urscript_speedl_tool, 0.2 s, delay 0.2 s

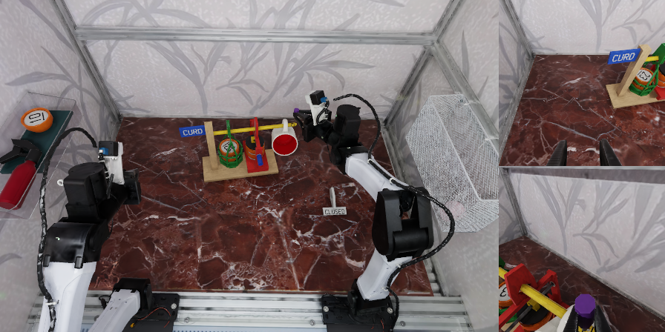R 157 673 661, -62 17 76, 78 0 63, 14. L -289 611 398, 1 49 87, 100 0 -1, 28. Camera 945, 1 82 57, 100 -1 0

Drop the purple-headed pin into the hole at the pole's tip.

speedl(in_tool([-0.007, 0.000, 0.004, 0.00, 0.00, 0.00]), a=5) # right
rq_move(255) # right
speedl(in_tool([0.000, 0.000, 0.000, 0.00, 0.00, 0.00]), a=5) # left
rq_move(179) # left
